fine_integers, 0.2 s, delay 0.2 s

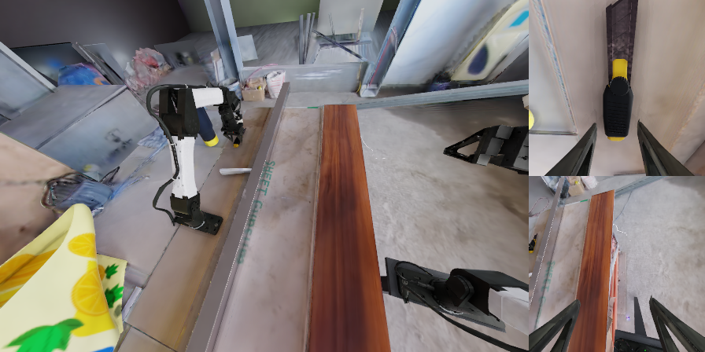R 233 -318 269, 62 22 -76, 7 -97 -22, 91. L 447 401 21, 1 1 -100, 7 -100 0, 50. Camera -82 3 551, 51 27 -82, 29 -95 -13
23312,-31802,26865,-27441,30,-9670,9054,44714,40144,2072,-31343,-1075,-193,4958

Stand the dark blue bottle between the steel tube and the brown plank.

23312,-31802,26865,-27441,30,-9670,9180,45611,40139,6373,-31320,-1095,-854,5078
